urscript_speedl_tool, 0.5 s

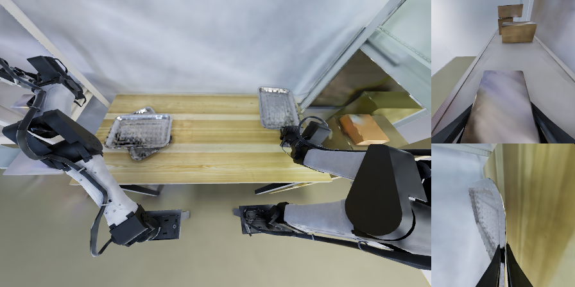R 349 486 342, 8 51 86, -5 86 -51, 7. L -700 378 372, -94 32 -10, -9 5 100, 75. Camera 567, 3 88 47, 100 -3 0

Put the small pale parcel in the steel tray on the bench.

speedl(in_tool([-0.004, -0.002, 0.001, 0.01, -0.01, 0.00]), a=5) # right
rq_move(255) # right
speedl(in_tool([0.013, 0.003, -0.016, -0.02, 0.03, 0.01]), a=5) # left
rq_move(102) # left
